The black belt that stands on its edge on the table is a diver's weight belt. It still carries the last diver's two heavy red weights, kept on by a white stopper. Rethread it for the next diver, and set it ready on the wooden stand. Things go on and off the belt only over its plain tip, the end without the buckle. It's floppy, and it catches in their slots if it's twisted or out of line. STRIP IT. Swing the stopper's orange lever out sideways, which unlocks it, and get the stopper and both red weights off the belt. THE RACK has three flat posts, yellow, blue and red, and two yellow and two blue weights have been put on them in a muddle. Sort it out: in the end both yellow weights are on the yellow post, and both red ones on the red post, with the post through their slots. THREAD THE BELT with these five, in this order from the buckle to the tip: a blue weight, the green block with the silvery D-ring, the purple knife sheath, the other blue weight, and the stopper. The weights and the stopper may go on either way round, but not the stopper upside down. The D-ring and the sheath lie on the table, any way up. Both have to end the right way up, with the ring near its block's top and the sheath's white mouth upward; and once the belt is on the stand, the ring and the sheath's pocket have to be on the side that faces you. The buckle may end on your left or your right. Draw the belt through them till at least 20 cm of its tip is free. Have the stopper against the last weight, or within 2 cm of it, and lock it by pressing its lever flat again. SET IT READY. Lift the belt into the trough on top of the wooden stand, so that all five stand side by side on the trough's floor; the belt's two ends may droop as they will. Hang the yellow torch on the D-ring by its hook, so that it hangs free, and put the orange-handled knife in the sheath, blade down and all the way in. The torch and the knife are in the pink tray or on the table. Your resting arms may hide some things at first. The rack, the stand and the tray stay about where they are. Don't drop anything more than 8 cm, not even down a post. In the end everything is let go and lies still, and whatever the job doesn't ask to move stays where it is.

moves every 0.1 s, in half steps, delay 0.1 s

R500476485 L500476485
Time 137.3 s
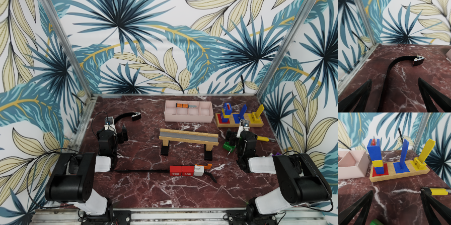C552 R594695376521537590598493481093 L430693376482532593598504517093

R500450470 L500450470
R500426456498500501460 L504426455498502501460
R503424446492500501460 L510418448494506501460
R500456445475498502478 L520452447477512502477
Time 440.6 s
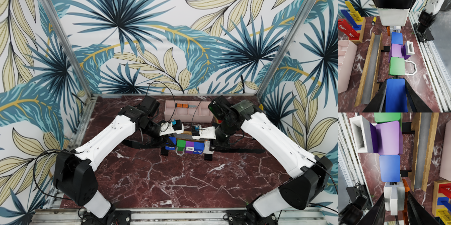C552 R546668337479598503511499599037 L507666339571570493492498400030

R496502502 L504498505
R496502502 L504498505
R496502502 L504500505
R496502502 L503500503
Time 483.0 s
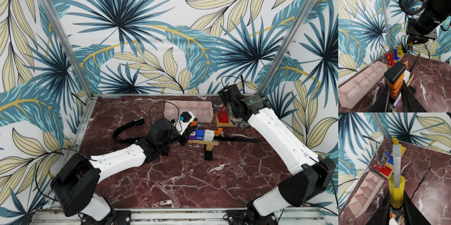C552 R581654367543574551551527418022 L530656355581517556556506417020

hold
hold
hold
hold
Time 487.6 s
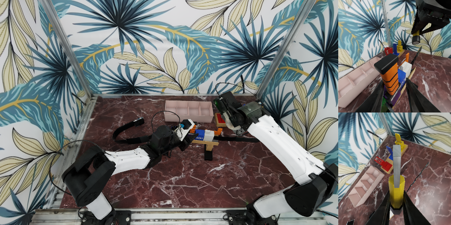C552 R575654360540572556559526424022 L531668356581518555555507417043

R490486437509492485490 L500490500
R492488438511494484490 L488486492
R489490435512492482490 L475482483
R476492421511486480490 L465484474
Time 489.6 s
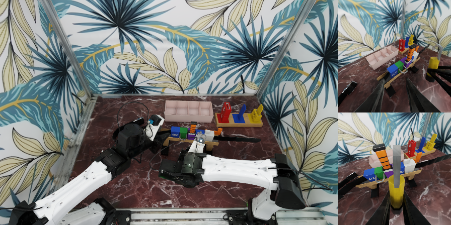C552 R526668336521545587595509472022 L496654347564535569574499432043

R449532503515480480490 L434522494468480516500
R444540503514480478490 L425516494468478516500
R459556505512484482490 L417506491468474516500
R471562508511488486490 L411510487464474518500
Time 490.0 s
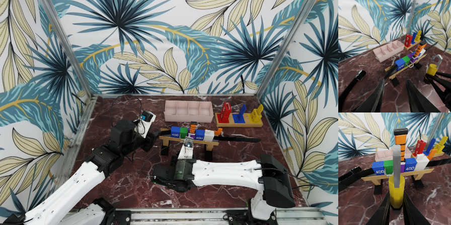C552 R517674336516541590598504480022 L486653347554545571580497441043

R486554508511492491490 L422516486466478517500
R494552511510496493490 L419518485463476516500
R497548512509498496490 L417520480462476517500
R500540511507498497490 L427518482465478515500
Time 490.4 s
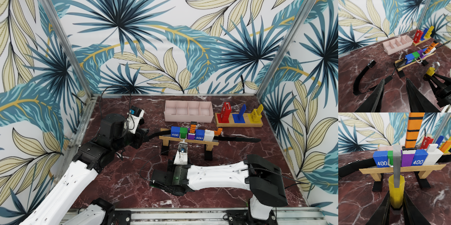C552 R516684337514539591599501484022 L473650347541556572588496453043

R504526509507500495490 L424518481463478516500
R505510507507500497490 L419522481460478518500
R506502504507500495490 L427522482463480516500
R510500502506500493490 L432518480465484515500
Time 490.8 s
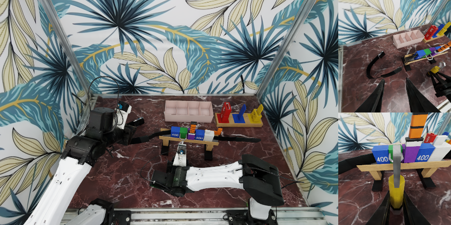C552 R515687338513539591599503485022 L460648347527566570594496467043

R512500501506500493490 L439522476466486513500
R513502501505502491490 L443518479468488512500
R512500501504502494490 L454518481472490510500
R507498501 L470518482475496509500
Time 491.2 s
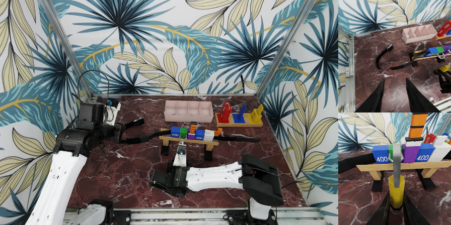C552 R515687338514537592599501485022 L450648346518574565597498476043

R506500499 L478518484476496506500
R504502500 L476516486478496505500
R504502500 L477514488481496506500
L477514488483496505500
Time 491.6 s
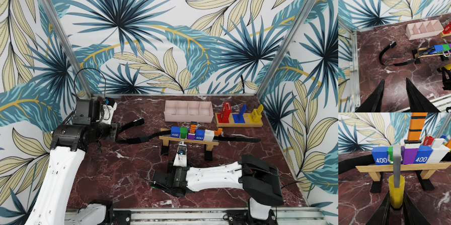C552 R516687338515536592599500484022 L447648345514578561598499479043

L479514487483496505500
L478512490483496505500
L481512491485496505500
L486512493486498504500
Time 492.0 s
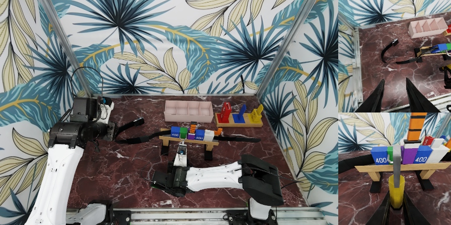C552 R516687338515536592599500484022 L445648345512579560598499481043

L492514491488498503500
L494514492487500501500
L495512493489500500500
L495512493490500502500
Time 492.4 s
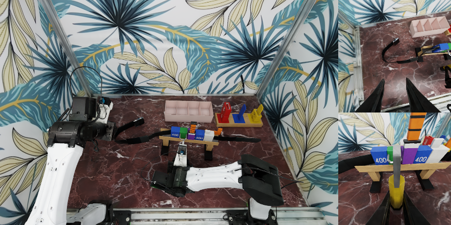C552 R516687338515536592599500484022 L444648344511580559598500482043

L498512495490500502500
L498510495492500501500
L498506496494500501500
L499502498
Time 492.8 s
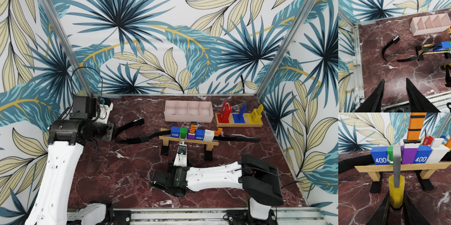C552 R516687338515536592599500484022 L444649344511582556598499482043

hold
hold
hold
R500506509
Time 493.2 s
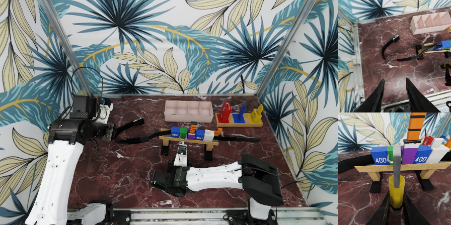C552 R516687338515536592599500484022 L444649344511583555598499482043

R501510517
R500514524
R496512526500500500490
R489508525
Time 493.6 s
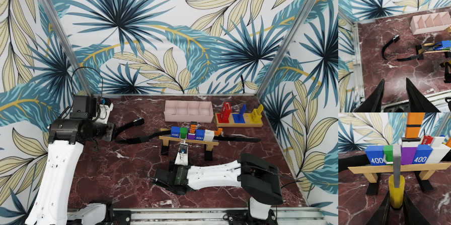C552 R518689341517536592598499482022 L444649344511583555598499482043

R489506525
R489508525
R489508525
R487508525
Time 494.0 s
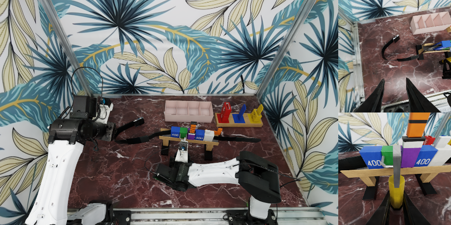C552 R519690345518535592598498481022 L444649344511583555598499482043

R487508525499494503490
R486506517499494503490
R485502511497494503490
R481508502498494505490
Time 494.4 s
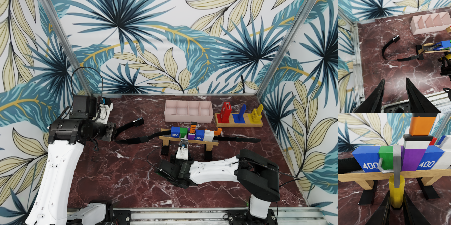C552 R520691348518535592598497481022 L444649344511583555598499482043

R483514496498496505490
R484520494498496505490
R485516496
R487514495498496505490
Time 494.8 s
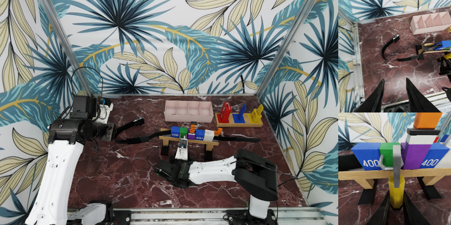C552 R519694348518535592598496482022 L444649344511583555598499482043

R484512494499496507490
R483516492499498507490
R483516492499498507490
R483512492499496507490
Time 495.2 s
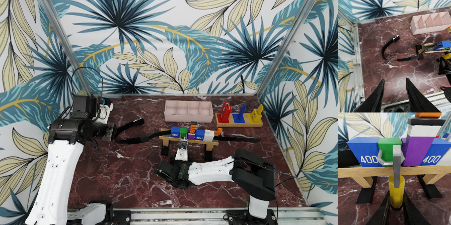C552 R519696348519536592598496482022 L444649344511583555598499482043

R484502494501496508490
R485500496501496508490
R485498496501496506490
R485496496501496506490
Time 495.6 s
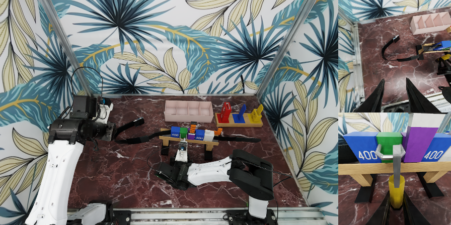C552 R519697347518536592598497482022 L444649344511583555598499482043

R487496495500496504490
R490498498
R496498500
hold
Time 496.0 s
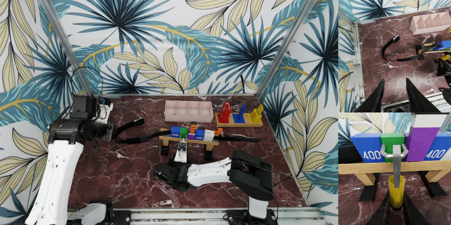C552 R518697347516536592599499483022 L444649344511583555598499482043

hold
hold
hold
R500498500500500500517
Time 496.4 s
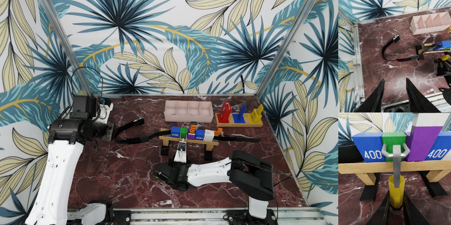C552 R517697347516536592599499483022 L444649344511583555598499482043

R500498500500502500517
R500498500501502502515
hold
hold
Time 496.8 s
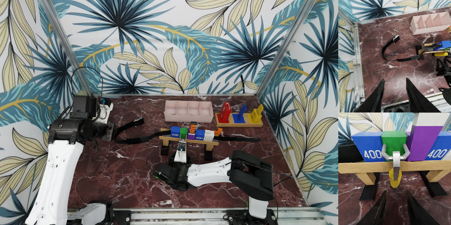C552 R517697347516536592599498484037 L444649344511583555598499482043

hold
hold
hold
R496492491
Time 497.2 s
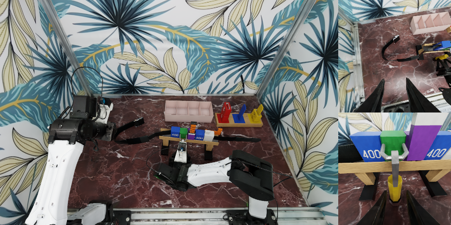C552 R518697347516536592599499483037 L444649344511583555598499482043

R496490480
R494488472
R498486470
R503486472
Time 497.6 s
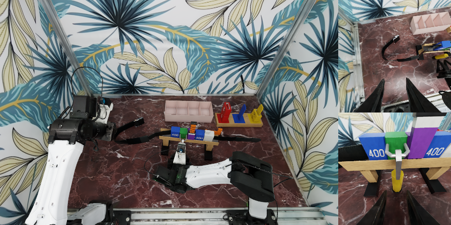C552 R516696344515537592599500484037 L444649344511583555598499482043

R508486473
R508486473
R507484471
R507476471502502495500
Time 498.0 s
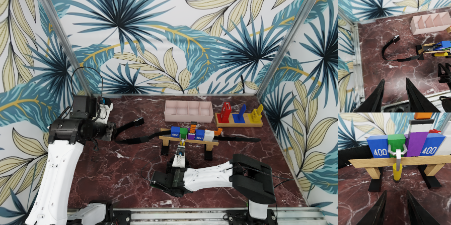C552 R514693338514537592599502484037 L444649344511583555598499482043

R508472468501502493500
R510448469503502492500
R513424470503502492500
R517398475503502492500
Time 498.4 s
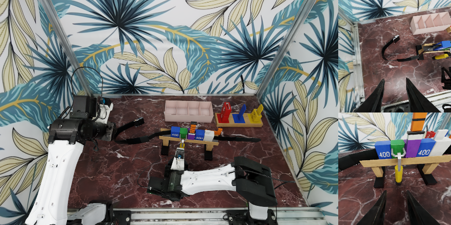C552 R512687333514538592599503484037 L444649344511583555598499482043

R522378480503504492500
R542368492500500491500
R560370502495498489500
R588408511487492486500
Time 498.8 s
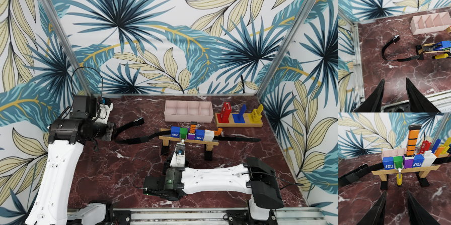C552 R514668331513538592598506484037 L444649344511583555598499482043

R595442517480488485500
R599478522475486483500
R563504514479486483500
R551510511478484486500
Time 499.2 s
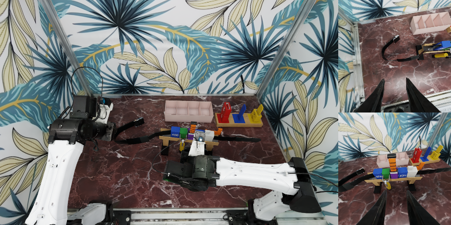C552 R528657334511543589599504485037 L444649344511583555598499482043

R553510512477482488500
R573506516474480490500
R554500513480484494500
R546498510480480494500
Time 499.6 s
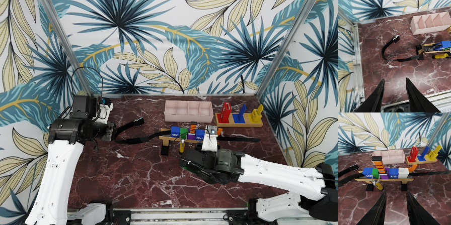C552 R540656336509551585599501489037 L444649344511583555598499482043

R547506512476478491500
R566508515473478492500
R546504510480480494500
R540504506479476496500
